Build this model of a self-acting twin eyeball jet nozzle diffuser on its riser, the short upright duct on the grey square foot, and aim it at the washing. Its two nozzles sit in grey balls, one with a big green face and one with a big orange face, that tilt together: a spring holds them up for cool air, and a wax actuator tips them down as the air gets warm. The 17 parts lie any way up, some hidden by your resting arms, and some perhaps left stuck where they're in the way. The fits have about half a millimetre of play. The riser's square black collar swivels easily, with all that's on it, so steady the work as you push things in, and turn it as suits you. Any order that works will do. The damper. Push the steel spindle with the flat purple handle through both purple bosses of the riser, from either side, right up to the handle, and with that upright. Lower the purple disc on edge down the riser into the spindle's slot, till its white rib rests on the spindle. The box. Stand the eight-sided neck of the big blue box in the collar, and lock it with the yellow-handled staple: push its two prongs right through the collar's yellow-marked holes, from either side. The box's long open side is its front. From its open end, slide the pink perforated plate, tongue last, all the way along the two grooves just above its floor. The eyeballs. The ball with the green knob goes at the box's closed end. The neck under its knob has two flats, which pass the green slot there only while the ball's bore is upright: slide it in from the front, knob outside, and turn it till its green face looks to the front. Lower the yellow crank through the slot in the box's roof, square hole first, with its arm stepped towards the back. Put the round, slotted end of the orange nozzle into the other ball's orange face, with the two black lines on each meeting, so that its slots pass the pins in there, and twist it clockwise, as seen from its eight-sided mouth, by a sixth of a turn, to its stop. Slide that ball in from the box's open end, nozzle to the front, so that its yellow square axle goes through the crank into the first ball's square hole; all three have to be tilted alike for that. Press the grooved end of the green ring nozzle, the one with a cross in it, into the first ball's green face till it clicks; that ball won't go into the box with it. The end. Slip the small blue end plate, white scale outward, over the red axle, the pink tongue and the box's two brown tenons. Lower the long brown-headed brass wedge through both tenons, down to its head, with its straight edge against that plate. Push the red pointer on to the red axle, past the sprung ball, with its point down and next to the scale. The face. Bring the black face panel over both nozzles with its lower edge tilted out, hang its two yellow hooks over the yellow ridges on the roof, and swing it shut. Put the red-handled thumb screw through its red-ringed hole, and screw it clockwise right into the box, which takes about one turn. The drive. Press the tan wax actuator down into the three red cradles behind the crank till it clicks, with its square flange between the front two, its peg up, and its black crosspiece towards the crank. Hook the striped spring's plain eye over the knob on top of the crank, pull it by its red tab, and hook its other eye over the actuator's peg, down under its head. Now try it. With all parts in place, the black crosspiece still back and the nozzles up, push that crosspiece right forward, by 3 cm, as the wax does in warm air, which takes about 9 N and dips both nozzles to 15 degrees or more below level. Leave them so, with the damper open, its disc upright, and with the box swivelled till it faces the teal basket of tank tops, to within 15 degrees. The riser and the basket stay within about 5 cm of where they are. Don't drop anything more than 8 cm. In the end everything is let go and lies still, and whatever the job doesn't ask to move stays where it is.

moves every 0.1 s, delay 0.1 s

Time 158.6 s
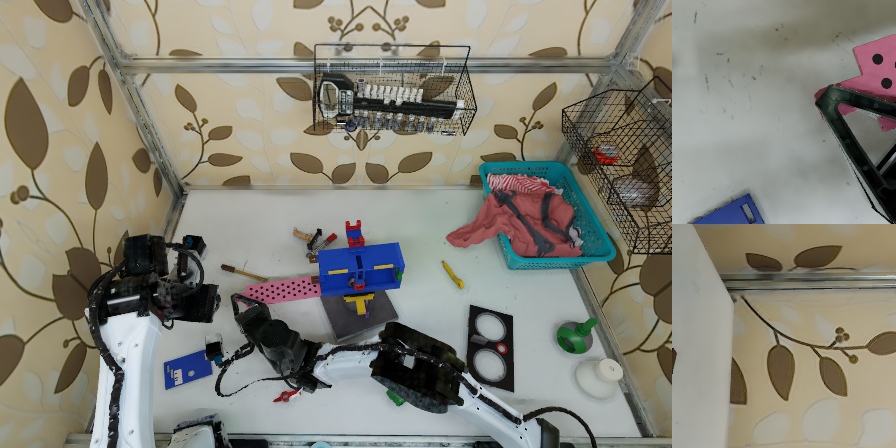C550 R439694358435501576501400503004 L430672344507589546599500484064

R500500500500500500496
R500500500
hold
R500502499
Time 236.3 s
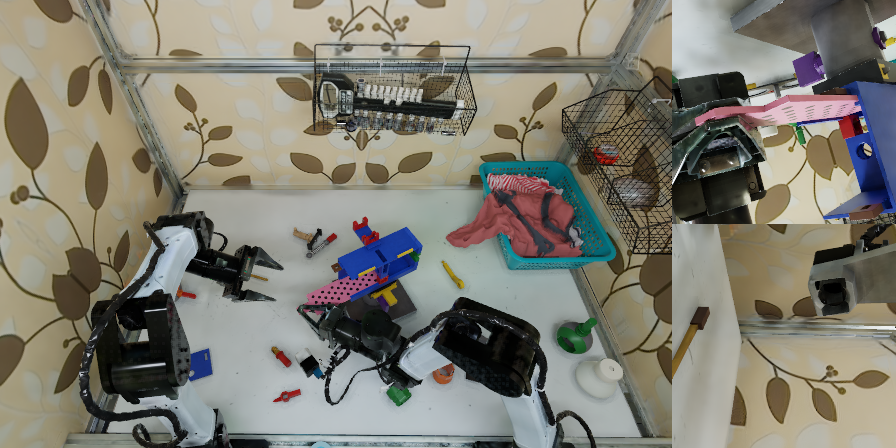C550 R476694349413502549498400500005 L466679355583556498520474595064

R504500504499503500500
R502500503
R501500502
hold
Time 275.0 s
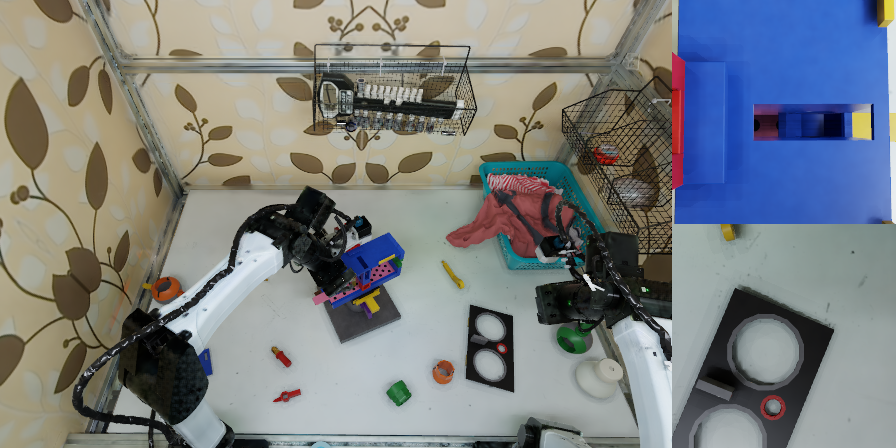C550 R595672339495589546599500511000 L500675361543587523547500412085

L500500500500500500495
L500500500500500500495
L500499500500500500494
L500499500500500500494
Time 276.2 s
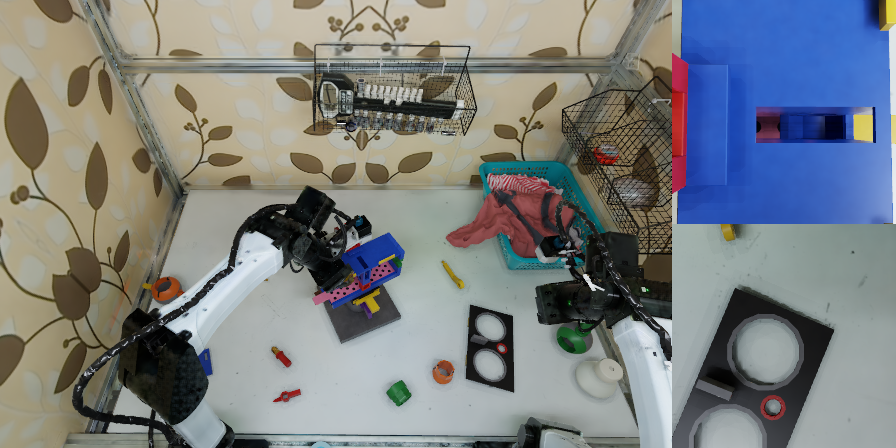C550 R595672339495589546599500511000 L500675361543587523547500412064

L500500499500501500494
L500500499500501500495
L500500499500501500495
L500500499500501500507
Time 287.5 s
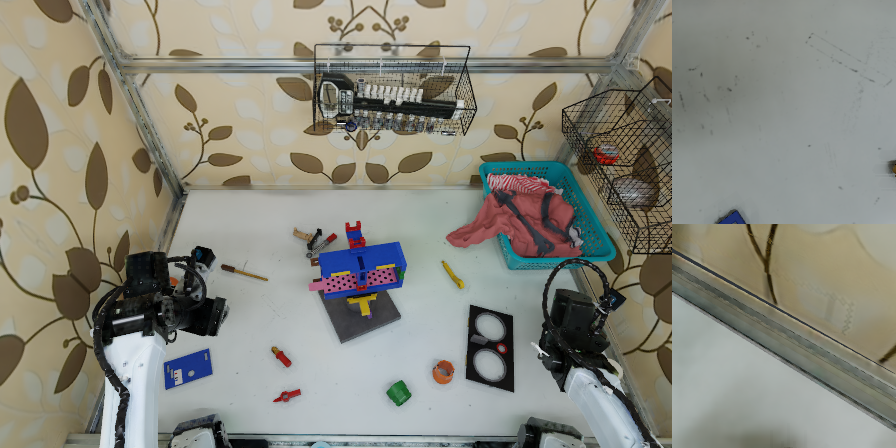C550 R629696339571553546555499417016 L435676342515584553595502469071

R459477470494496528490 L530485518536535504494
R462481458492497537490 L530483518537535506494
R456491453489495544490 L530481517539535507494
R448501455488494548490 L531481516540535508494
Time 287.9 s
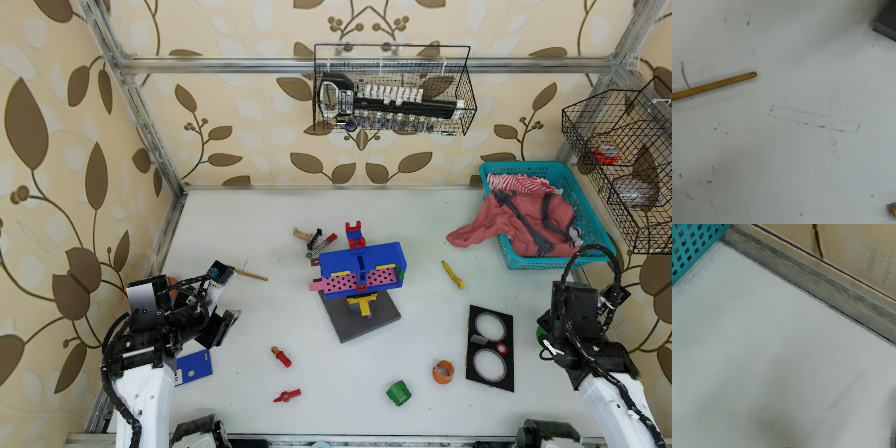C550 R617686334555568549558512419016 L442677344532567566581516444062

R441502459490493551490 L531480514541534508494
R428500476493494552490 L531478513542533509494
R419497490494495552490 L530477511543532510494
R409496509492497549490 L530477510543531511494
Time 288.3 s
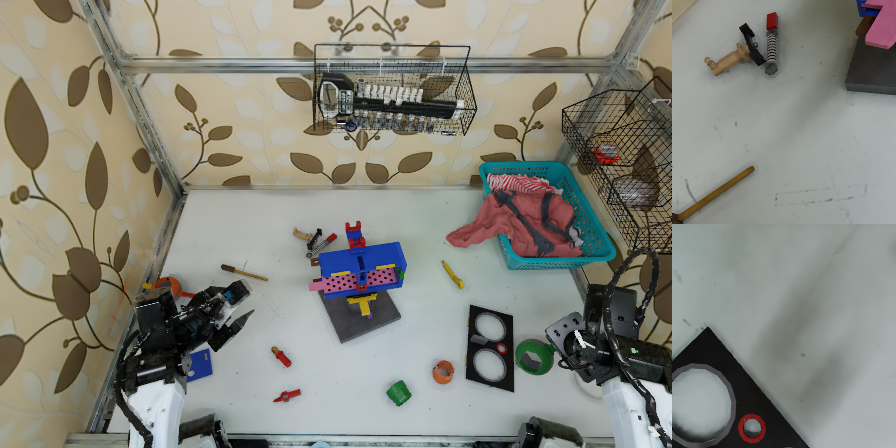C550 R605685324519588543549529418016 L450678347550548572561540432054

R408496520488501546490 L530476508544531511494
R410494527484506541490 L530476507545530511494
R414491529481511538490 L531478506545529512494
R416488533478513534490 L531479504546528512494
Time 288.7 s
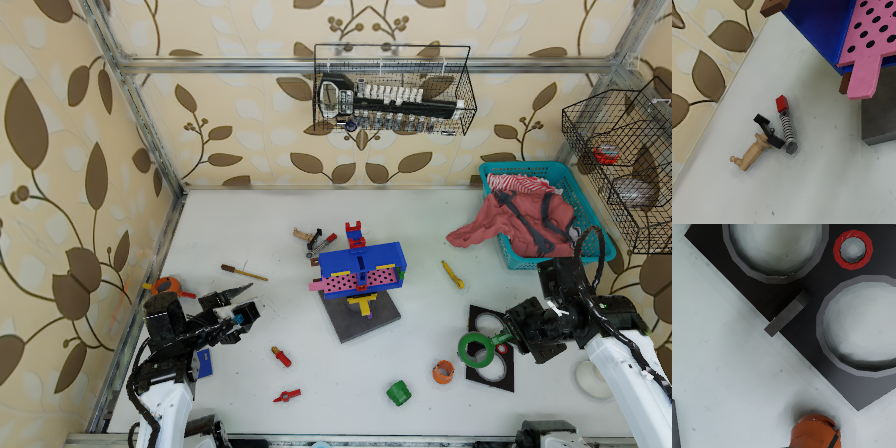C550 R578688330481595526539531414016 L457678349565529570538567437045

R415485534476513531490 L530477503547527512494
R417485533472513526490 L528477502548526512494
R419486530470512523490 L528477501549526512494
R440486526476509517490 L526477499548523511494
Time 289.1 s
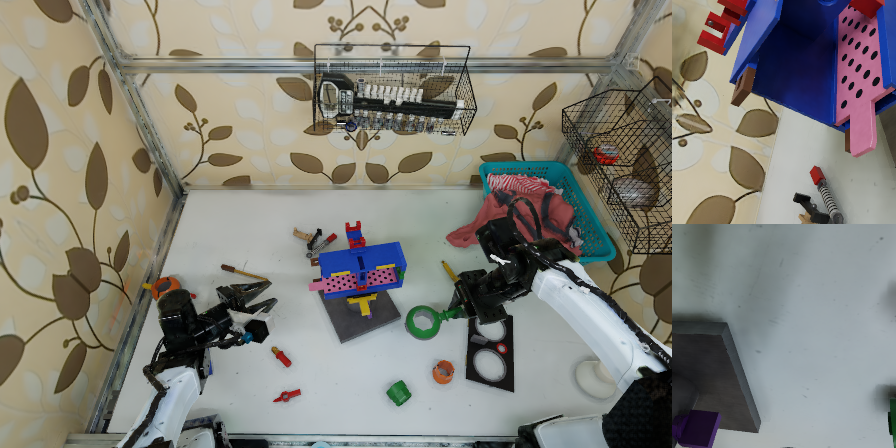C550 R554688343462592505524515404016 L465678352580514559517588456037

R460487520483506513490 L524478497545521510494
R479486508488504509490 L519479494538516508494
R486487501491502507490 L514481494531513507494
R490488494493501506490 L509483495522508504494
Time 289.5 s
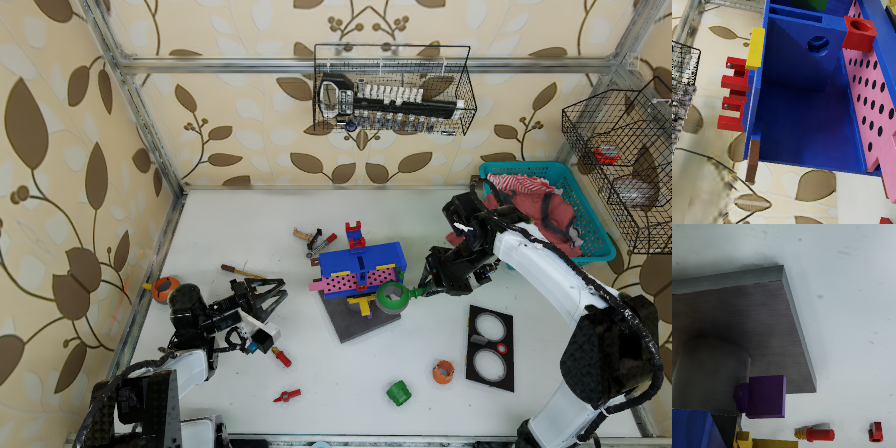C550 R543687354454589497516505401016 L471677353589503546504599485028

R492490491494500506490 L506487497514505503494
R493491489494499506490 L505489498509504501494
R492491490495499506490 L504491499507503501500
R493491490495499505490 L504492499506503501500
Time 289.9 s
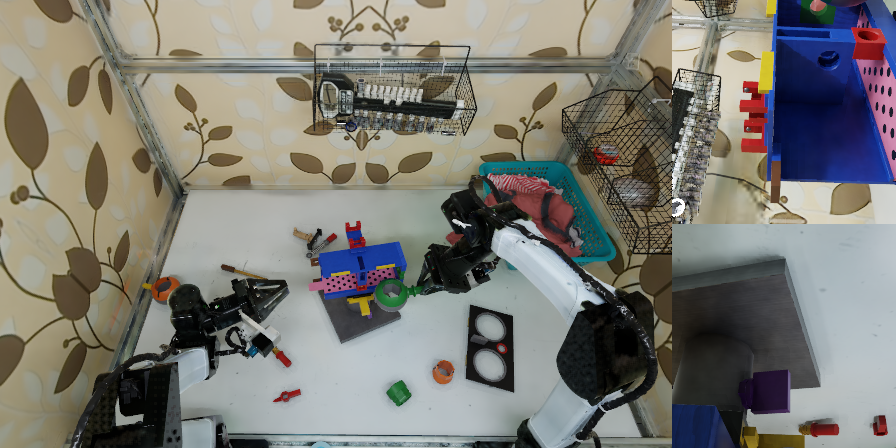C550 R542687354454589495515503401016 L472675352590501543501600496020

R493491491495499505490 L504493499504502501500
R493491492496499505490 L503494500503502500500
R495494495497499504490 L501495501
R497498496498499502490 L500497501
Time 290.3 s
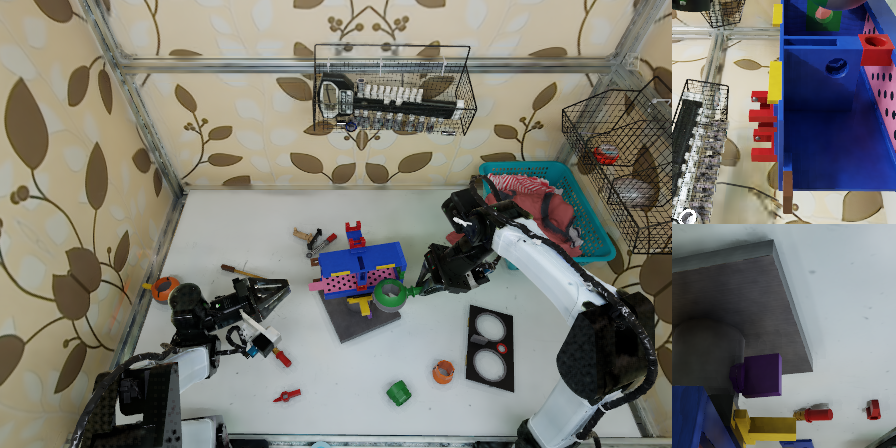C550 R541685353451587493515500401016 L472674351591500541500600500020

R498499498
hold
hold
hold
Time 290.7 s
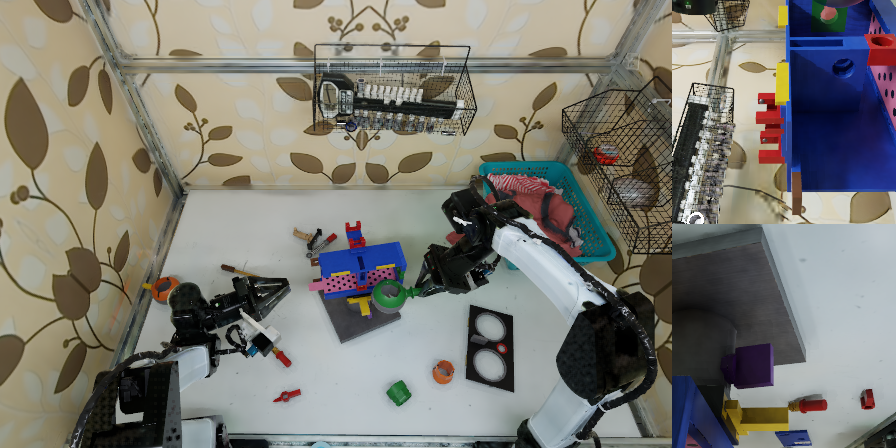C550 R541684352450586491516499401016 L473673352592499540500600501020

hold
L513500505
L526500511
L536500517
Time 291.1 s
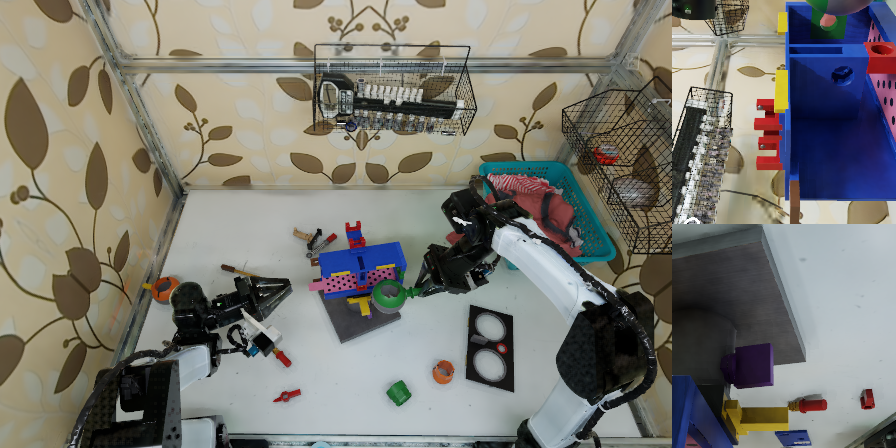C550 R540684352450586491516499401016 L475673351593499538501600500020

L535500523500495500500
L528500524500493500500
L524499523501492500500
L517499520501492500500
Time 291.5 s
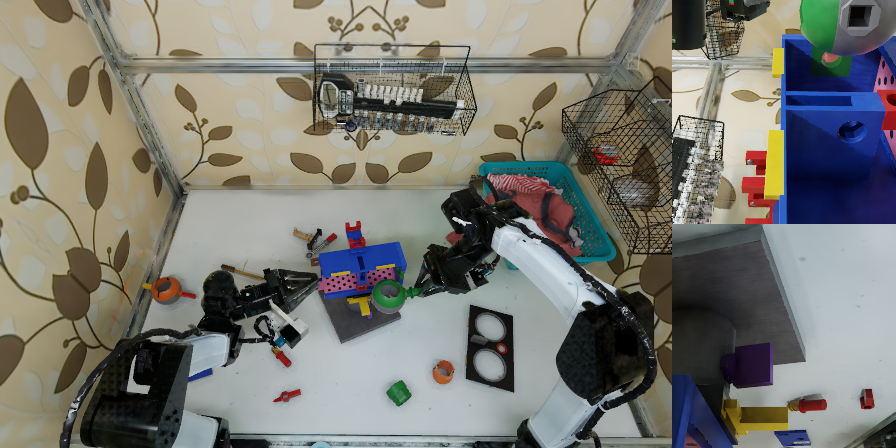C550 R540684352450586491516499401016 L488674355594500534500600499020

L514498517501493500500
L508498513501494500500
L504499511501495500500
L501500508501496500500
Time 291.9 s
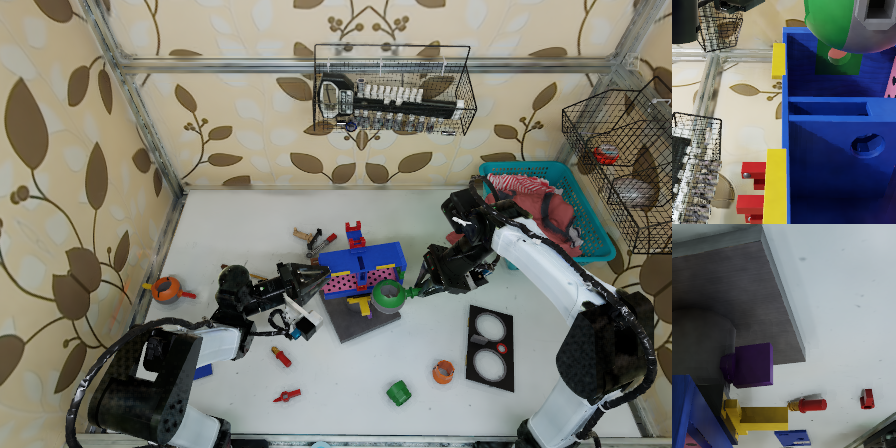C550 R540684352450586491516499401016 L493673359593500537500600499020

L499500506501496500500
L499499505501497500500
L499498504501497500500
L499498503
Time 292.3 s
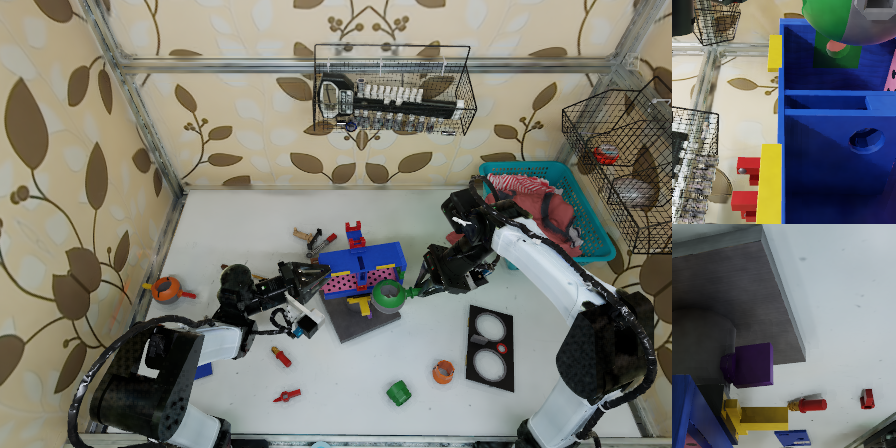C550 R540684352450586491516499401016 L494674360592500538500600498020

L499499503
L499499502
hold
hold
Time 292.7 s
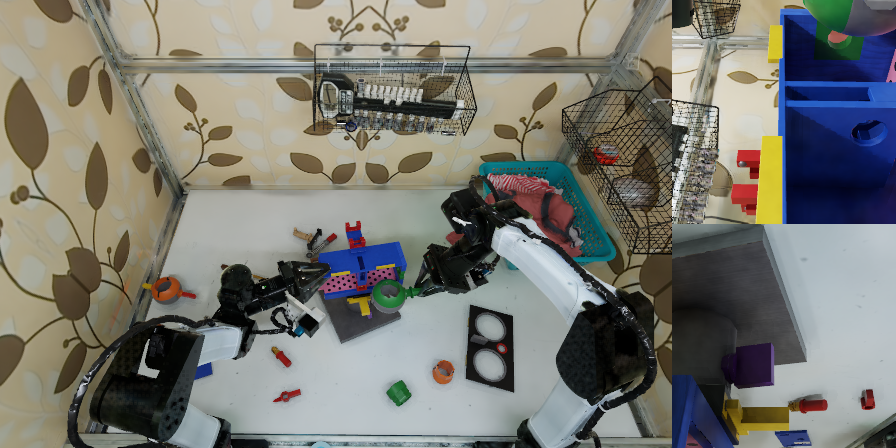C550 R540684352450586491516499401016 L493674360591500540500600498020

L500499499501500500480
L500499499501500500480
L500499499501501500494
hold
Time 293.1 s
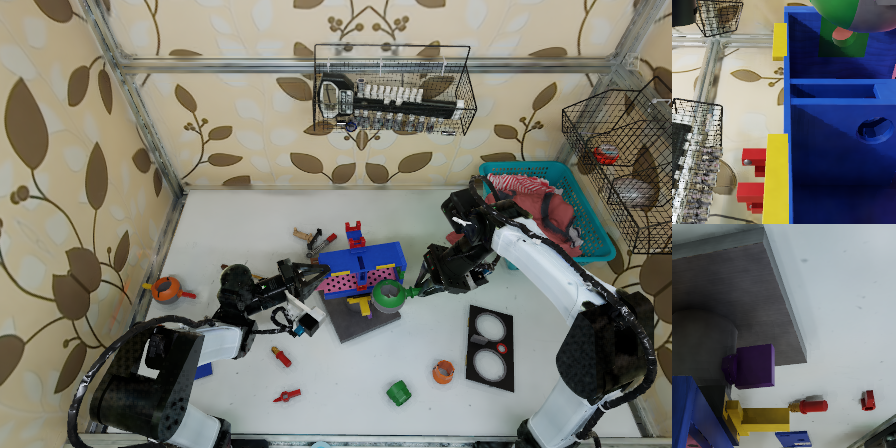C550 R540684352450586491516499401016 L493673361591500541500600500003

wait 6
R500500505
R499500510
R499500514
R500501513500500499490
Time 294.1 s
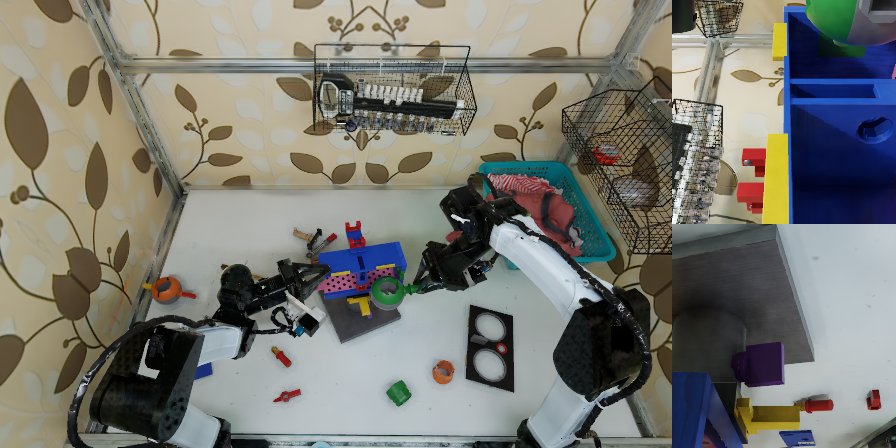C550 R540684354450586492516500401016 L493673361591500541500600500003

R502500511
R503500509
R504500506
R504501503
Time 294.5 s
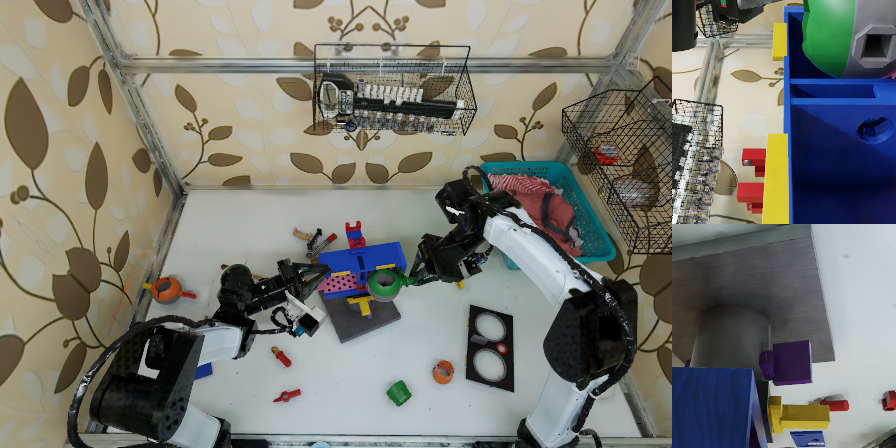C550 R538684359450586493516501401016 L493673361591500541500600500003

R505501500
R505501499
R505501499
R504501499
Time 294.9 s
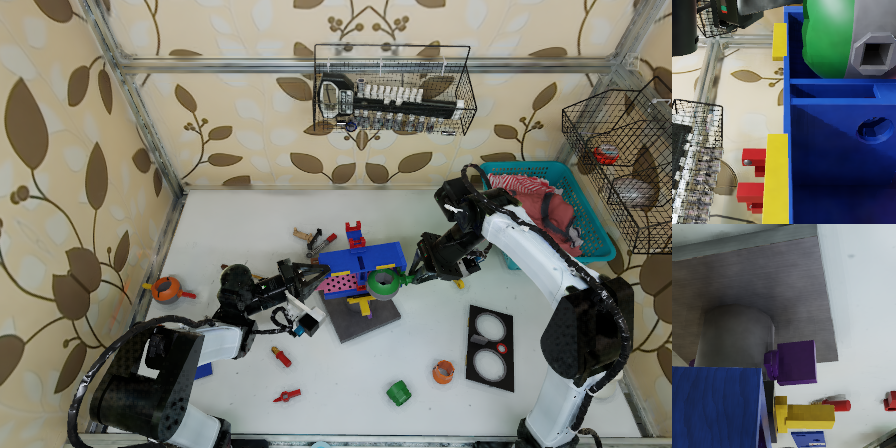C550 R538684359450586492516501401016 L493673361591500541500600500003

R504501499
R504501499
R503500499
hold
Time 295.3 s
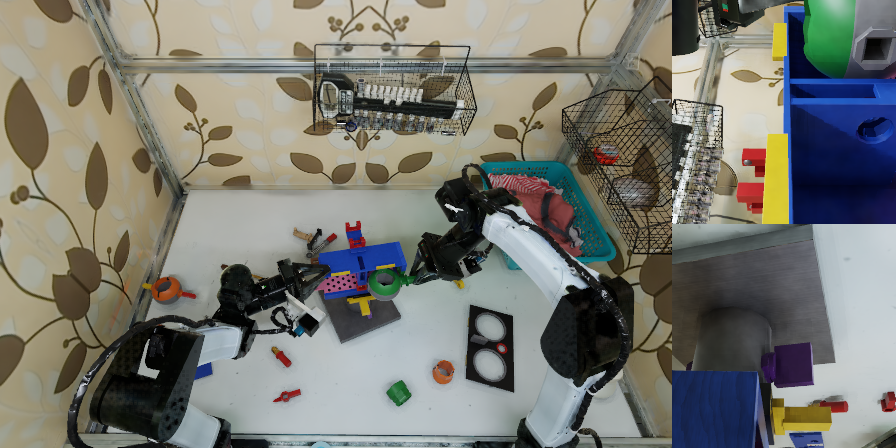C550 R539684359450586492517500401016 L493673361591500541500600500003

hold
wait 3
R500500502
R501499503500501501490
R501499504
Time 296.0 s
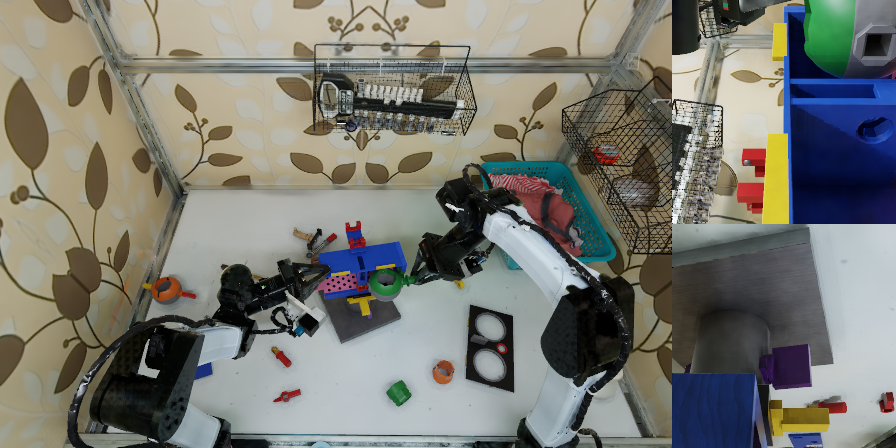C550 R539684359450586491517500401016 L493673361591500541500600500003

R500500504
R499500505
R498501506
R498501507
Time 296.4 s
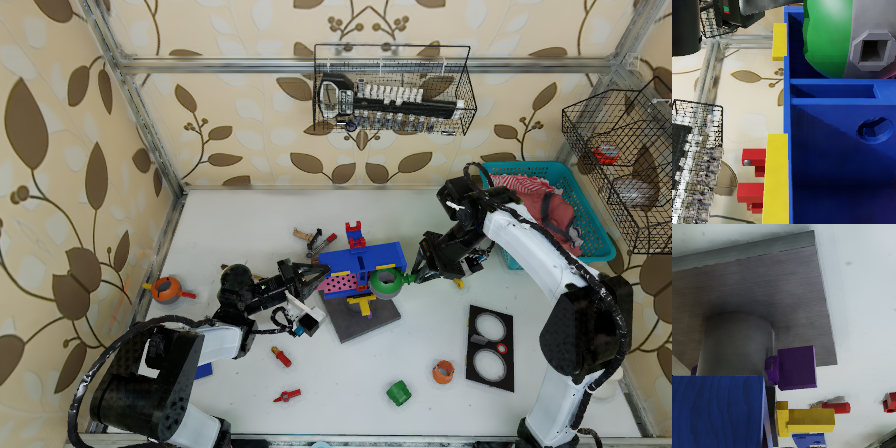C550 R540684360451586491516499401016 L493673361591500541500600500003

R497500508
R498500508
R498500507
R498500506
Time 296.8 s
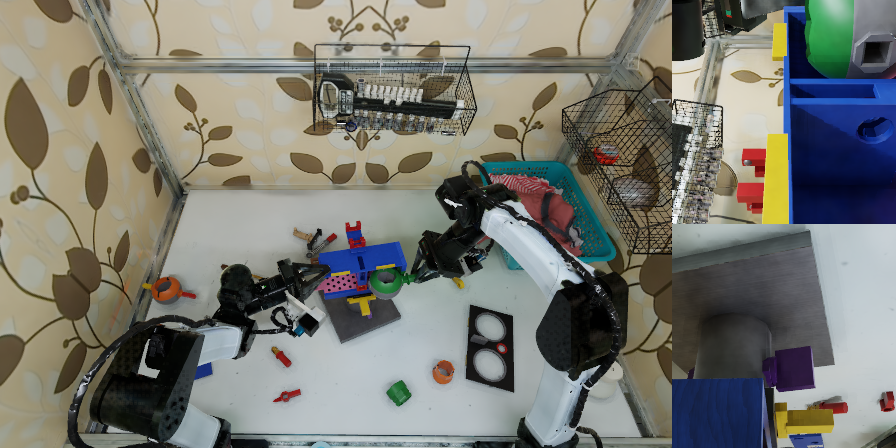C550 R539684360451587489516497401016 L493673361591500541500600500003

R498500507
R498500507
R498500506
R499500505
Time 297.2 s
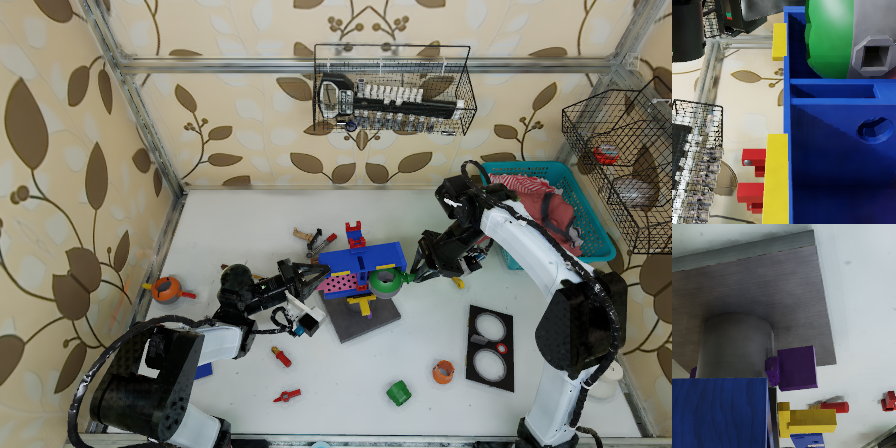C550 R539684361451586490516498401016 L493673361591500541500600500003

hold
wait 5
R500500501
R499500504
R499500507
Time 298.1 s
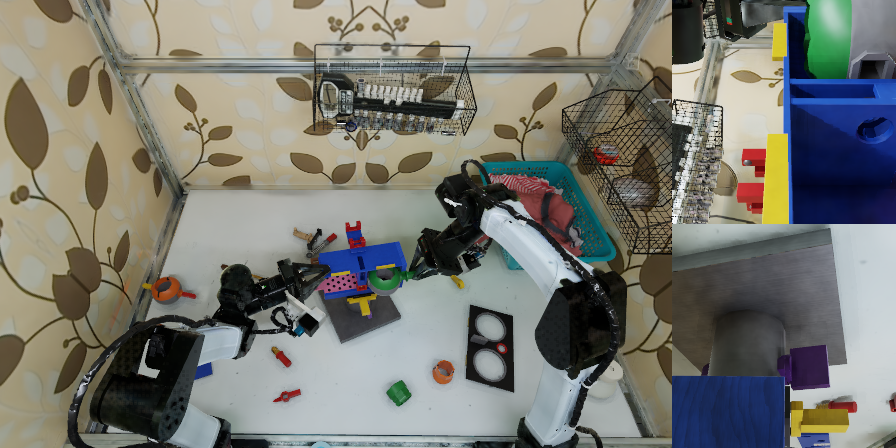C550 R539684363450586492516500401016 L493673361591500541500600500003

R499500508
R499500506
R499500505
R499501504
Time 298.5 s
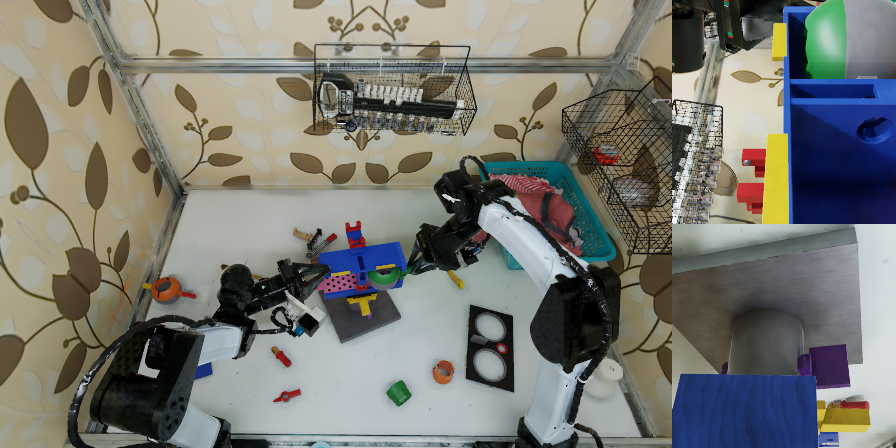C550 R538684366449586493516501401016 L493673361591500540500600500003

R499500505
R500500505500500499490
R500500507502500500490
R500500507503500500490
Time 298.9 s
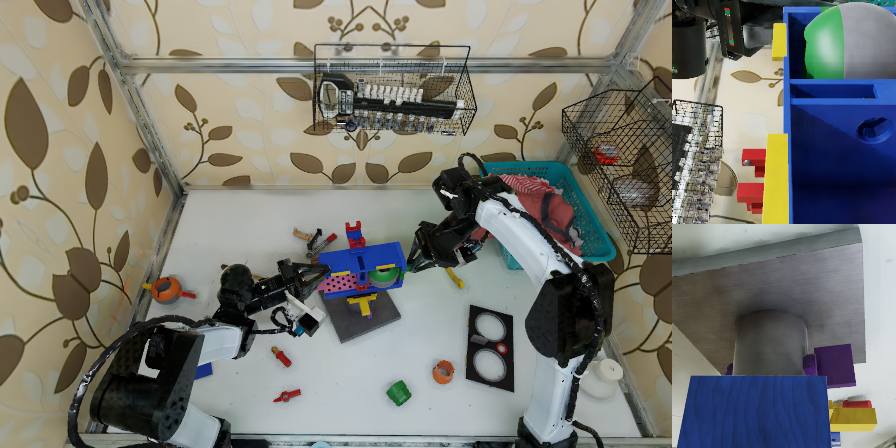C550 R538684367450586492516499401016 L493673361591500540500600500003

R500499510504501500490
R499499513506501501490
R499498514506501501490
R499499513506501501490
R499499513506501501490
R499499513506501501490
R499499513506501501490
R499499513506501501490
R499499513506501501490
R499499513506501501490
R499499513506501500490
R499499507513500502490
R498500501521499503490
R498499502528499504490
R498498503529499503490
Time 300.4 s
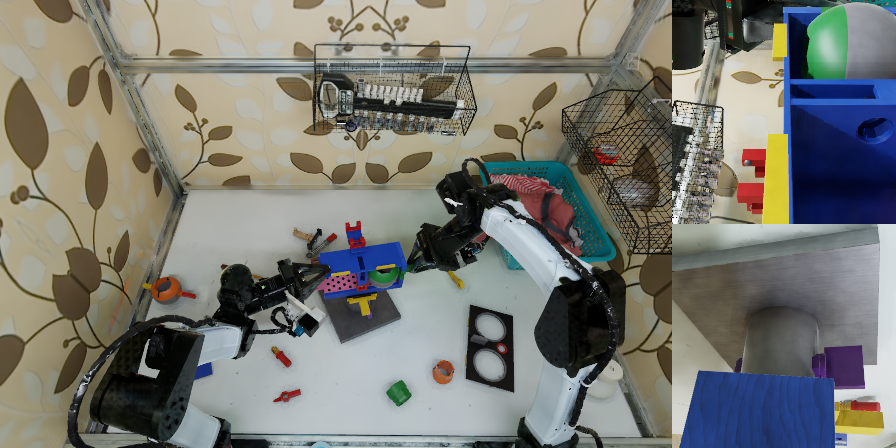C550 R538684367447585501515510402016 L493673361592500540500600500003

R499498505528499502490
R499498504527499502490
R499498504527500502490
R499498504528500502490
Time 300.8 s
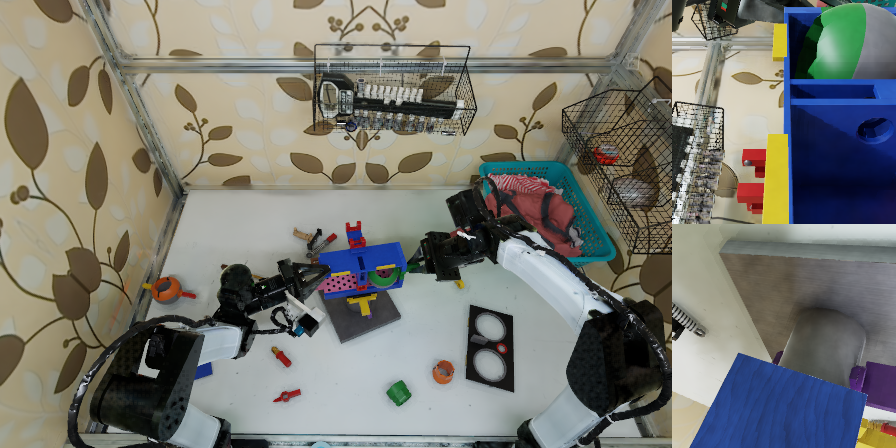C550 R538684367443579523513537408016 L493673361592500540500600501003

R500498504528500502490
R500498504528500502490
R500497504528500502490
R499497504528500502490
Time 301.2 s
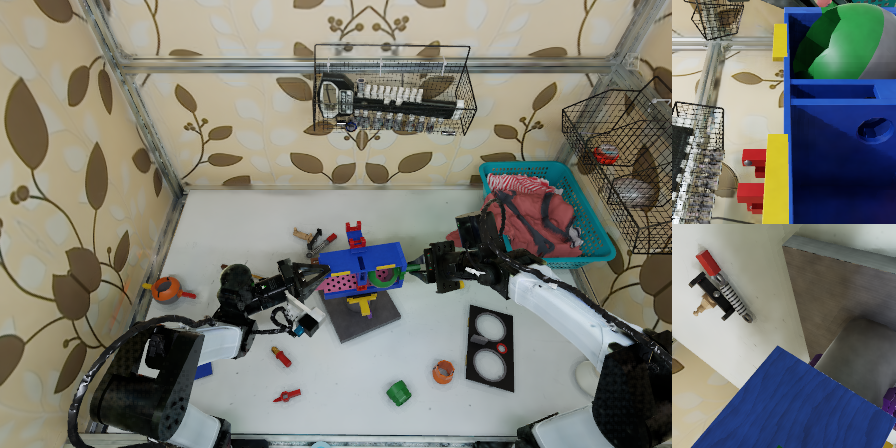C550 R538684368439565545511563423016 L493673361592500540500600501003

R499497503528500502490
R499497503528500502490
R500497504529501502490
R500497504529501502490
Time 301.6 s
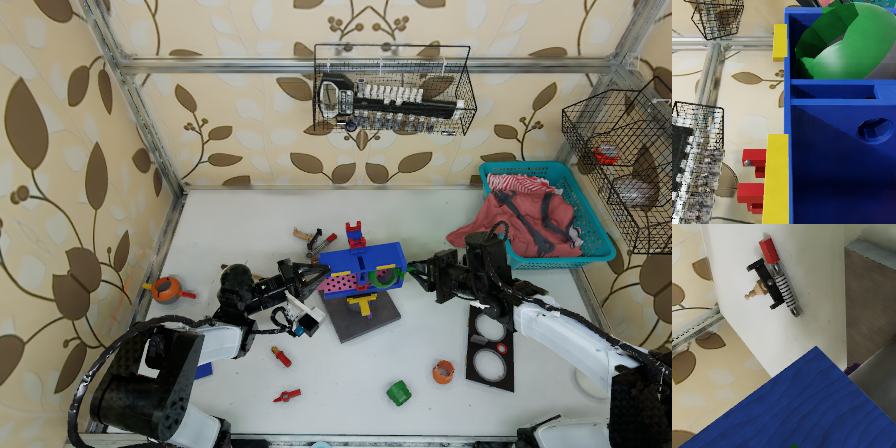C550 R538684368437551558508579440016 L493673361592500540500600500003

R501497503529502502490
R501496502528502502490
R501497502526502502490
R501497501524502501490
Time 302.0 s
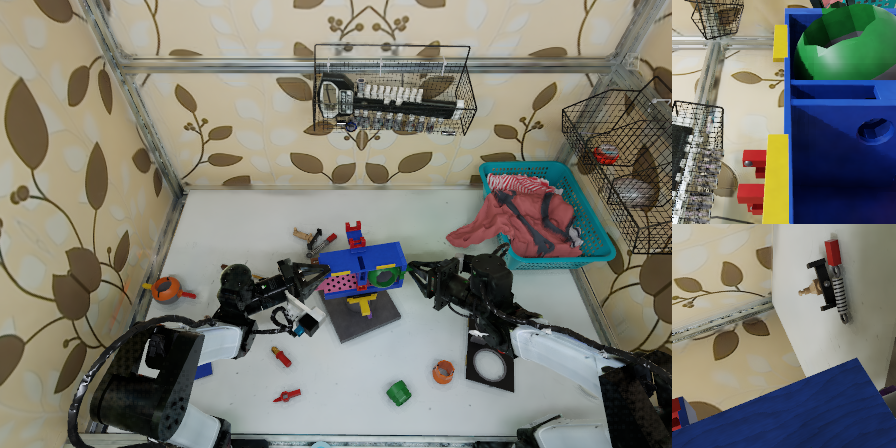C550 R538684368435530569504593463016 L493673361592500540500600500003

R501497501519503501490
R501497501514503500490
R501498501509503499490
R501498501506503499490
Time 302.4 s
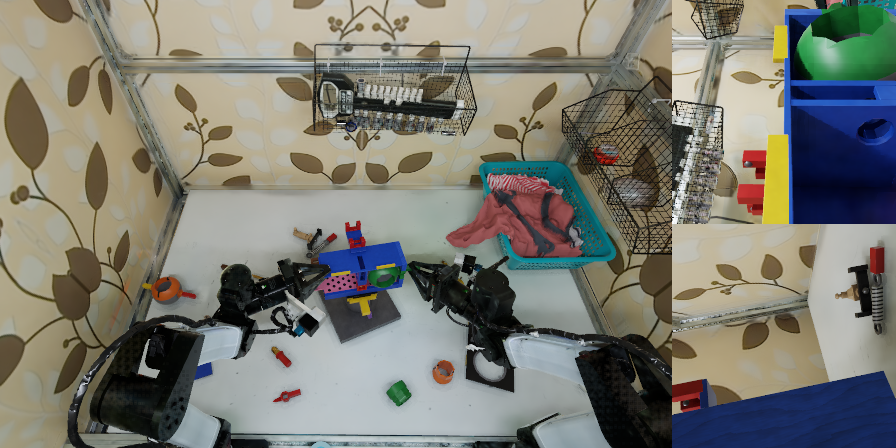C550 R538684369434517573502598479016 L493673361592500540500600500003

R501498500504503498490
R501499500503503498490
R501499500503503498490
R501499500503503499490
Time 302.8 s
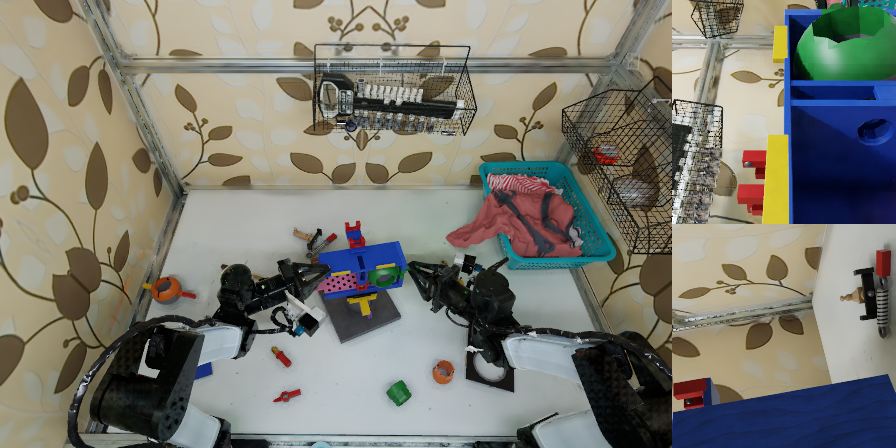C550 R538684369434516574502598481016 L493673361591500540501600499003

L500500500500500500514
L500500499500500500513
L500500500500499500510
L499496503502498499500
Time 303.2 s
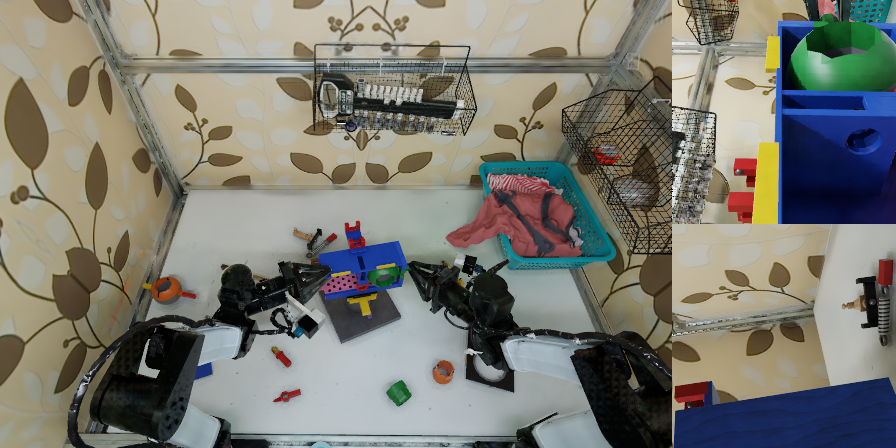C550 R538684369436515575503598483016 L494674359592501538500600497015

L498494505503497499500
L498495505503497499500
L499495504503497499500
L499495504503498499500
L499496503
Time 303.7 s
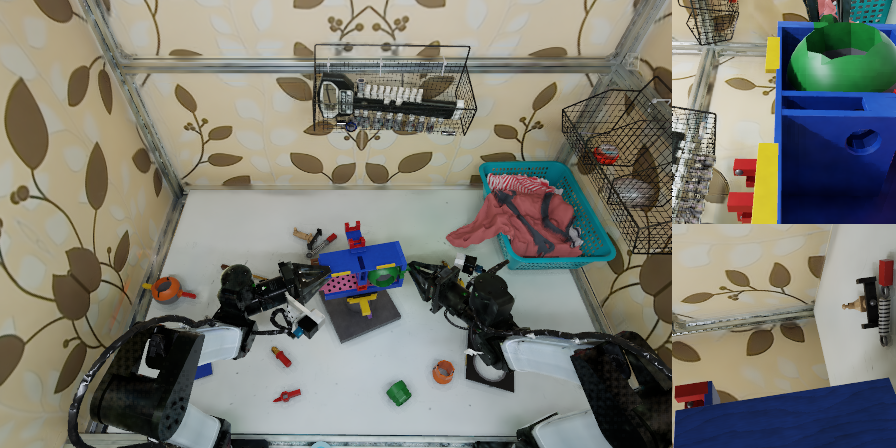C550 R538684369436515575503599483016 L494674360592501539500600498015

L499498502
L500498501
hold
hold
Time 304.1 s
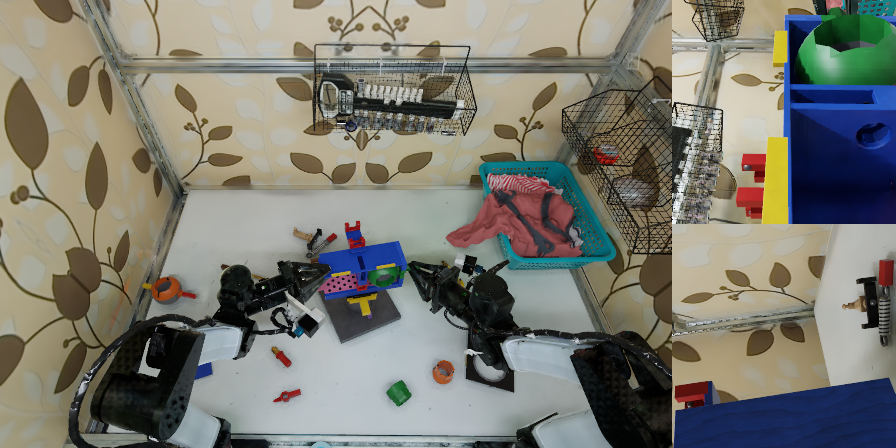C550 R538684369436515575503599483016 L494673360592499540501600499015

hold
R500500500500500500514
R500501500500500500512
R500501500500500500510
R499507498497499499500
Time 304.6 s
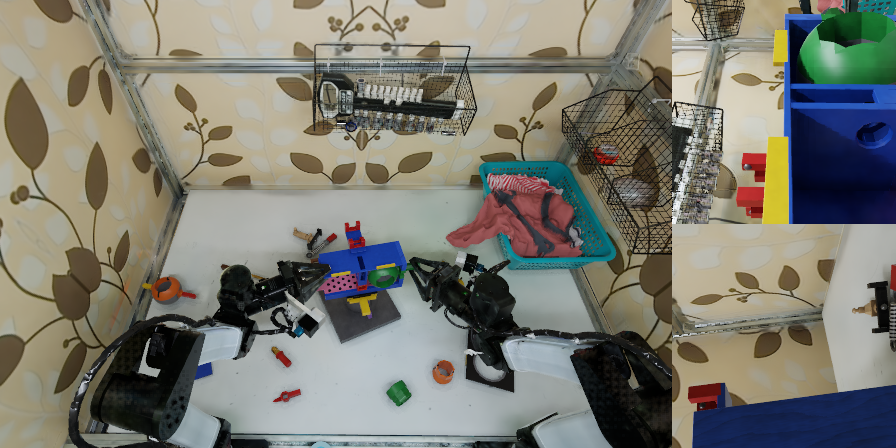C550 R538682369437512576502599486028 L494673360592499540501600499015

R499506498497499499500
R499506498
R499506498
R499506498
R499506499
R499505499
R499504499
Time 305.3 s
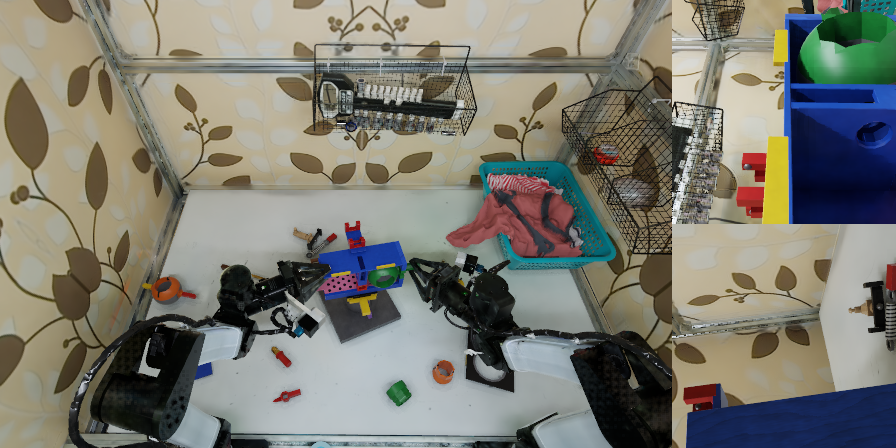C550 R538683369437513576502599484028 L494673360592499540501600499015

R499502499
hold
hold
hold
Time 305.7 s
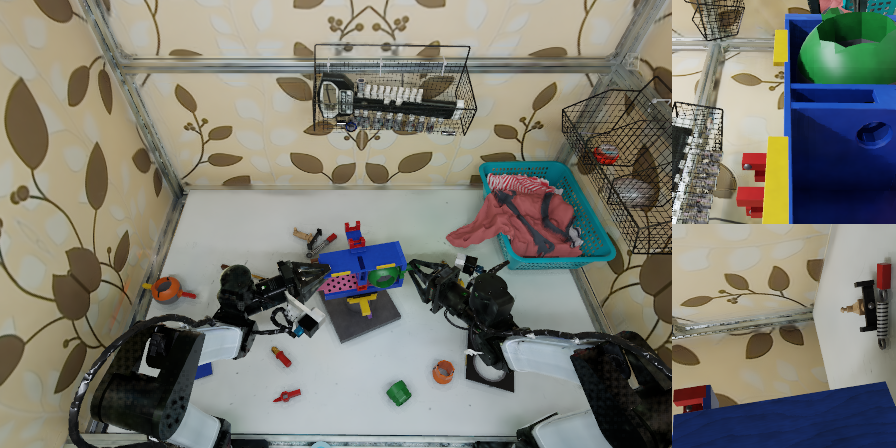C550 R538684369437515576503598483028 L494673360592499540501600499015

hold
R507497491 L488500496
R513496482 L475500492500499501500
R521495475501499496500 L464500487491494499500
R526495475500499491500 L460500481483492498500
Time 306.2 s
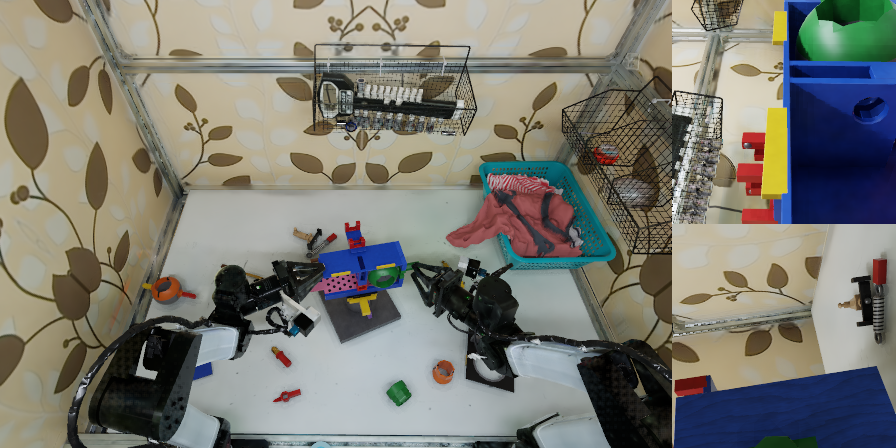C550 R540683366437515576503598483028 L489673361590500543501600498015

R527499485498500480500 L465501481474489495500
R525508492496500470500 L469506485465486493500
R523516498492498464500 L472515488459483492500
R525517501491497460500 L471521490455480491500
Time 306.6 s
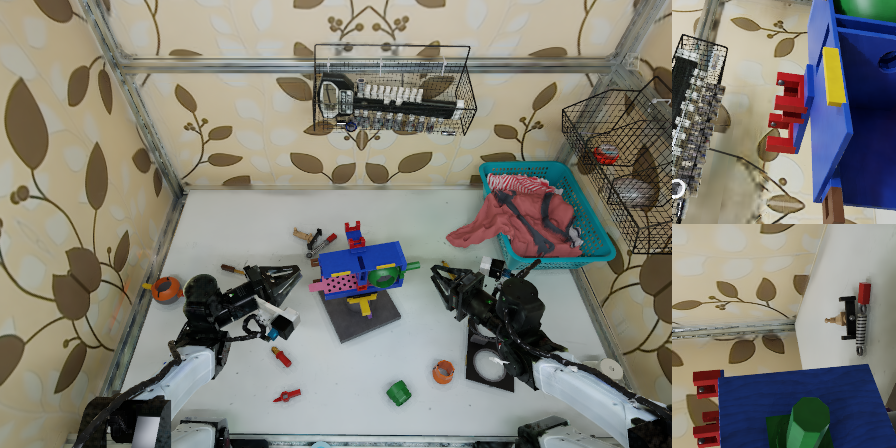C550 R549679362442523578517597484028 L478668356584503554507598483015

R527518501489494459500 L469523493454477490500
R528518499488491459500 L468521494454476490500
R528519500487489460500 L467516494456474489500
R527523501485486461500 L466515493457473489500
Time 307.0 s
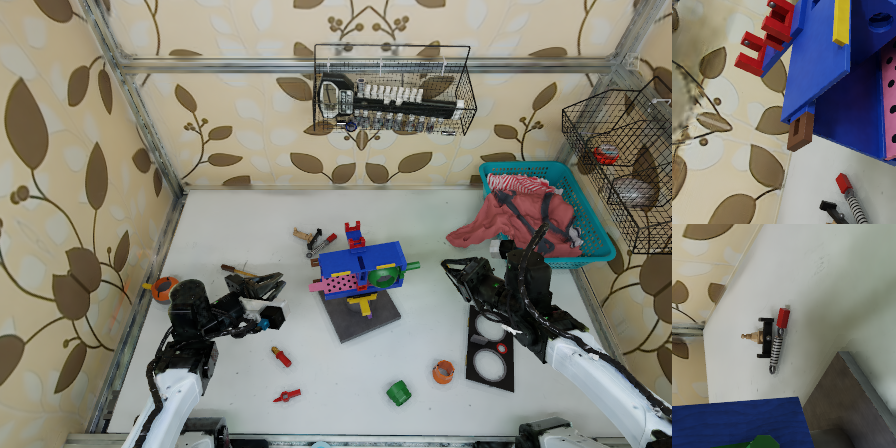C550 R557679365451547573550584480028 L469669354572519567524584451015

R525526502484484462500 L466516491458472489500
R524524504484482463500 L466516490459472489500
R520523508484480465500 L465515488461471490500
R518523511484478466500 L465513486463470490500
